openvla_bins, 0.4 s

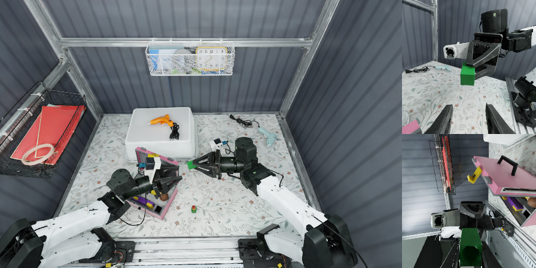R -15 112 696, -98 3 19, 16 69 71, 21. L -88 145 699, 94 -29 19, 34 63 -70, 39. Camera 867, -1 -64 -77

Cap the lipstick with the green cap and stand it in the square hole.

128 128 128 128 127 128 39 128 127 128 128 128 128 111
